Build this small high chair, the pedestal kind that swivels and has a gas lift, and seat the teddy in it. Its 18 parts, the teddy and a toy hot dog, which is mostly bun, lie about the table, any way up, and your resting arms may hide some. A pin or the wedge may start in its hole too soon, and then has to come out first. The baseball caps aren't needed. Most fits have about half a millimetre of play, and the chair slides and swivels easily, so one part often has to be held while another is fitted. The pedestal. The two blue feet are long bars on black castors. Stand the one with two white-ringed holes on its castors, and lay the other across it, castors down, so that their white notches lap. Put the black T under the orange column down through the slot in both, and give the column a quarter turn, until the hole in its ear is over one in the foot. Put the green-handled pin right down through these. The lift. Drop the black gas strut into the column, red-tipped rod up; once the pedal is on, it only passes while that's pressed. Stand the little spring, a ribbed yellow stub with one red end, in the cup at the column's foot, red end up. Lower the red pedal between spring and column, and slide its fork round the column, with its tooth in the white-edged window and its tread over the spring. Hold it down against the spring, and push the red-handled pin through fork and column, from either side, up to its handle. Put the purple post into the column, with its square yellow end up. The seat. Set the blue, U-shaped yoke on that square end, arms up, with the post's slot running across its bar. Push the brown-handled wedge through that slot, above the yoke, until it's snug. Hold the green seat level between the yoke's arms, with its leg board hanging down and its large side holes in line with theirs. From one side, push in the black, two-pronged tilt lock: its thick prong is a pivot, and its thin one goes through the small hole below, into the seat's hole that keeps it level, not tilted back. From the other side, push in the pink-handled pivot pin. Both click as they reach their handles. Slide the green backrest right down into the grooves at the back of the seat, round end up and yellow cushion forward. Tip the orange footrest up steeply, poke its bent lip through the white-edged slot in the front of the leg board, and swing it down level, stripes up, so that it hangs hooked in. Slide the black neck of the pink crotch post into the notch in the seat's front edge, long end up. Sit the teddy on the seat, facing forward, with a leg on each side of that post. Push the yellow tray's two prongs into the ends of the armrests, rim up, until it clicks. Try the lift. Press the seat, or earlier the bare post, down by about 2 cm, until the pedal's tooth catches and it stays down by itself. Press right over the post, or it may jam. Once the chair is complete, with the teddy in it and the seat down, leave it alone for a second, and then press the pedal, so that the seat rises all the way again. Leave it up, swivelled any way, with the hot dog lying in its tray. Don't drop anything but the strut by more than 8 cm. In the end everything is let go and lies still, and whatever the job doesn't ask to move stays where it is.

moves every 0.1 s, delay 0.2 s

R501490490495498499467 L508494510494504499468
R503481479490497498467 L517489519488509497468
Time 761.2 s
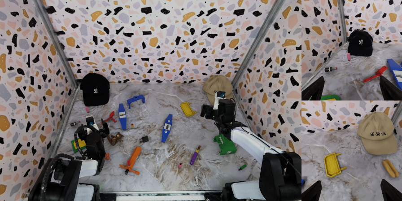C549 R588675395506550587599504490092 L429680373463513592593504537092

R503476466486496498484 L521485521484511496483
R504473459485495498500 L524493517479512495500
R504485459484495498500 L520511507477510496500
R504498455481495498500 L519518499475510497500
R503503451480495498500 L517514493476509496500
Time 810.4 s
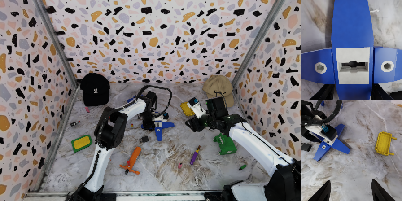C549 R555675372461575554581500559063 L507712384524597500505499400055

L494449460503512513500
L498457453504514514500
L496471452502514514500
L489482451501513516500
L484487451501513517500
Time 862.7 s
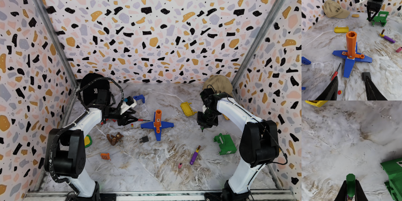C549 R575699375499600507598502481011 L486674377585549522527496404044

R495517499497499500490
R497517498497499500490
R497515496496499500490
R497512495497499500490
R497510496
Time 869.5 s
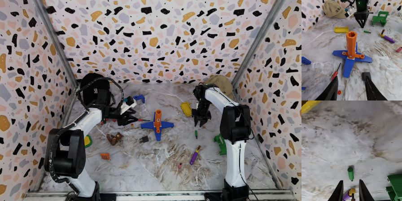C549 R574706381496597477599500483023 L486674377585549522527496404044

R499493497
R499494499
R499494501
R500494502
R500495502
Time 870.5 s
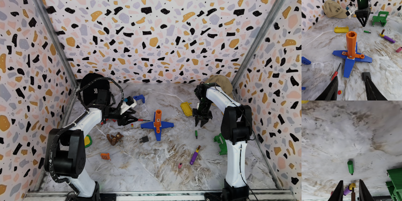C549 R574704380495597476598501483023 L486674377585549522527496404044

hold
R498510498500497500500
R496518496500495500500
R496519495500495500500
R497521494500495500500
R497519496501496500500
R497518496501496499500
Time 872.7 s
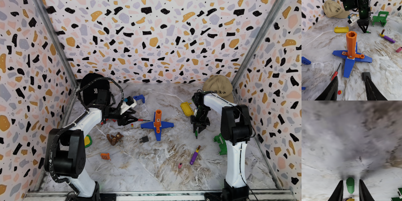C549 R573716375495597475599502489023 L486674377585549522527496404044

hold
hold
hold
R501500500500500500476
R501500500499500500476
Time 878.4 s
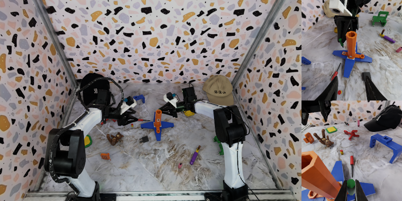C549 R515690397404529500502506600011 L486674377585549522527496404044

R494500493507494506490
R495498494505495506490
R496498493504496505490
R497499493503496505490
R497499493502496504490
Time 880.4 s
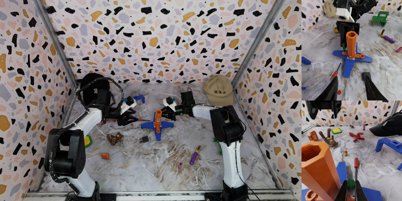C549 R513693394403523495495501600011 L486674377585549522527496404044

R499502505
R499499505503501499490
R499498505503501499490
R499498505503501499490
R499498505503501499490
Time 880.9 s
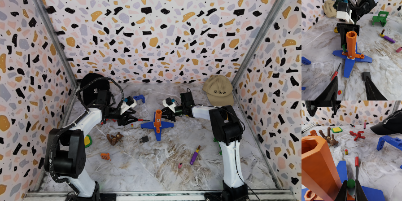C549 R513694394403523494495502600011 L486674377585549522527496404044

R499498505503501499490
R499498504
R500499503
hold
hold
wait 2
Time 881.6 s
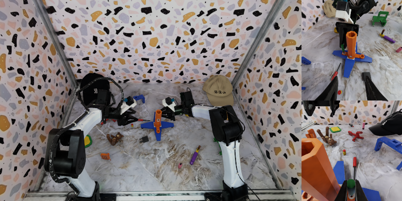C549 R513694395403524496495499600011 L486674377585549522527496404044

hold
hold
hold
R500502500
R500504501
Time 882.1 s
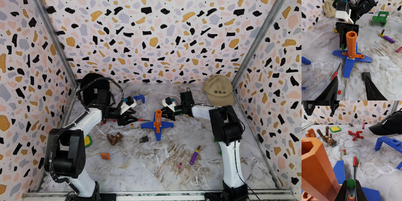C549 R513694395403524496495500600011 L486674377585549522527496404044

R500504500
R500503501
R500502500
R500502500
R500502501
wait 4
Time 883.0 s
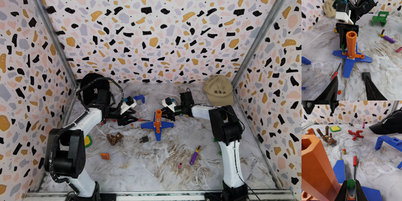C549 R513695395403525495495501600011 L486674377585549522527496404044

hold
hold
hold
hold
R500502500
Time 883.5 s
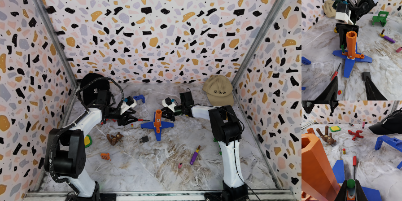C549 R513695395403524496495500600011 L486674377585549522527496404044

R500504500
R500503499
R500502499
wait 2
R500504499
R500507499
R501509499
R501511499
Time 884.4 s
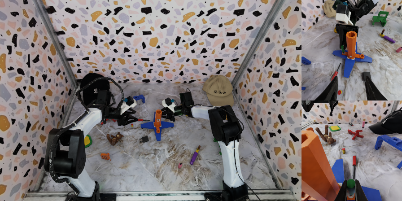C549 R513696395403524496495499600011 L486674377585549522527496404044

R501513499499501499490
R501515499
R501515500498501498490
R502515500498502497490
R502514500498502497490
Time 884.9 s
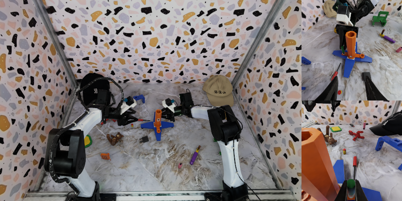C549 R512696395403522494494499600011 L486674377585549522527496404044

R502513500498502497490
R502513500498502497490
R502513500498502497490
R502513500498502497490
R502512500498502497490
R501512499498502497490
R501511499498502497490
R501511499498502497490
R502511500498502497490
R502511500498502497490
R501511499498502497490
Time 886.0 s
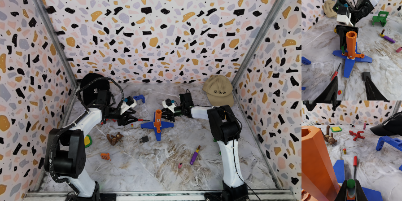C549 R512697395403522494493498600011 L486674377585549522527496404044

R501511499498502497490
R501511499497502497490
R502511500497502497490
R502511500497502497490
R500510500498501498490
R500508500499500498490
R499511500498500497490
R499514501497501496490
R499516501497501496490
R499516501497502495490
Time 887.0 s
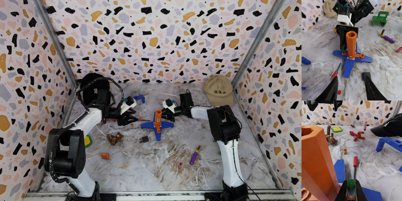C549 R512697395402521493492497600011 L486674377585549522527496404044

R499515501497502495490
R499516501497503495490
R499516501497503495490
R499515501497503495490
R499516501496503495490
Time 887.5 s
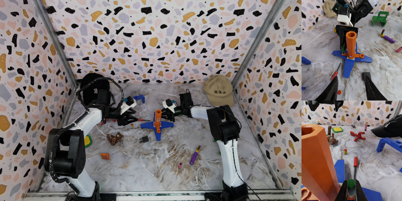C549 R512697395402520492491497600011 L486674377585549522527496404044

R499516501496503495490
R499516501496503495490
R499516501496503495490
R499516501496503495490
R499516501496503495490
R499516501496503495490
R499516501496503495490
R499507500497501495490
R499498499497500495490
R499501501497500495490
R498504501498501496490
R498503501
R498499500
R498501500
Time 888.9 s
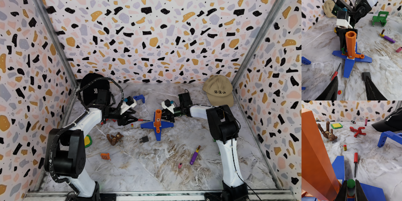C549 R512700395403525492492500600011 L486674377585549522527496404044

R498504500
R498507500
R498509500
R498509500
R498508500
R498509500
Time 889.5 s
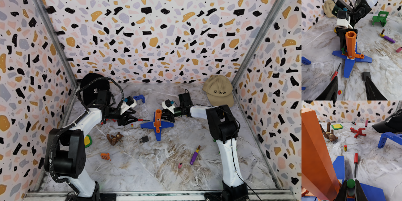C549 R513700395403523491491499600011 L486674377585549522527496404044

R498509500498501497490
R498509500499501497490
R498508500
R498509500499501497490
R498509500498501497490
R498509500498501497490
R498509500499501497490
R498509500499501497490
R498509500498501497490
R498509500498501497490
R499505500499500498490
R500502500499500499490
R499502500500500499514
R499502500499500499510
R499502500499500499507
R498491497
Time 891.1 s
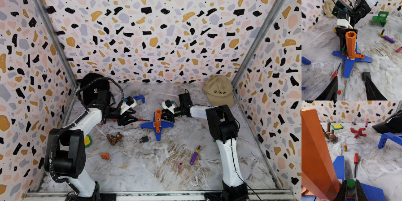C549 R513703396404526493492499600021 L486674377585549522527496404044

R498486498501498503500
R498487498
R498487498
R507486499 L489504509500497506489
R516485500502498502500 L478509519501494511489
R518484500503498502500 L475511523501494513494
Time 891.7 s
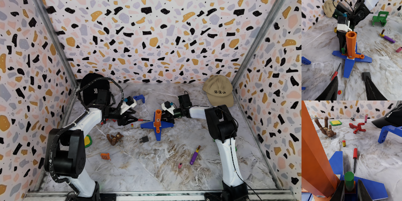C549 R513704395404525492492500600020 L486674377584549522527496404039

R525478500502501500500 L470514525500493514500
R531471501502503499500 L466516524498493516500
R533464501502504498500 L463516524498492517500
R532457497503506497500 L460516523497493517500
R531456492502507496500 L458518519496493517500
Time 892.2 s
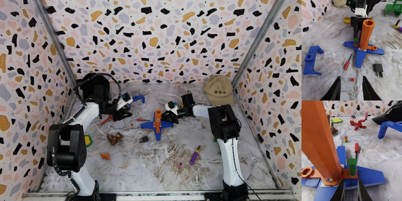C549 R521702395404529494494502600019 L475677388573561530537502407034

R529457488501508495500 L458518517496494517500
R529459487501509495500 L457519514495495517500
R530462485500510494500 L456518512494495518500
R529464484500510494500 L456517511494496517500
R529466481500510494510 L454518507492496517500
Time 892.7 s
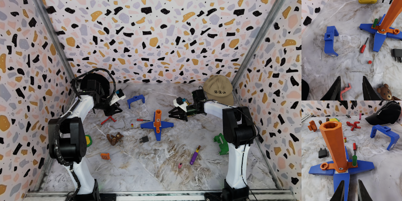C549 R532690391407537504504500600019 L460681397558574535544508410034

R529467478500511494510 L453518504492496517500
R528470477499511494506 L454518502491497517500
R526472476500511496500 L454518498490498517500
R523475476500510497500 L453518497490498516500
R521478476500509498500 L454518494489498515500
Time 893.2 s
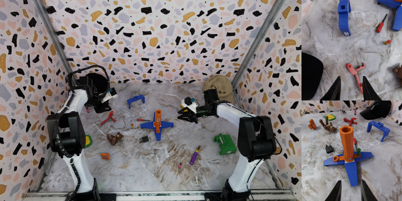C549 R543680382413546516518500598029 L441686402539586533548511413034

R514482485501507499500 L453518491488499515500
R508486493501504500500 L453517490488499515500
R504491498 L455516488488500515500
R503492499 L454516485487500515500
R502491500 L454516483486501514500
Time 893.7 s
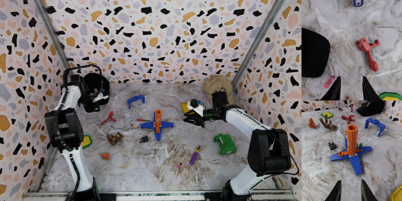C549 R547677377416549521524499597029 L426690402524593526549512414034

R502491500501501503500 L455515482485501513500
R501491500501501503500 L456515479485501513500
R500491499502500502500 L460515477485502511500
R499492499 L465514477486502510500
R498495499 L471512480487502508500
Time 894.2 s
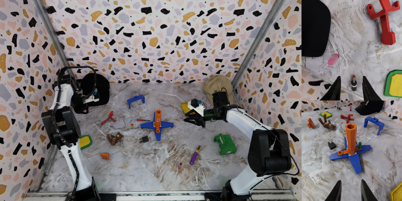C549 R548677377416549522525500597029 L408693399509598516549510413034

R498498499 L477513483488502506500
L482512485490501505500
L486512486491501503500
L488511487492501503500
L489511489492501502500
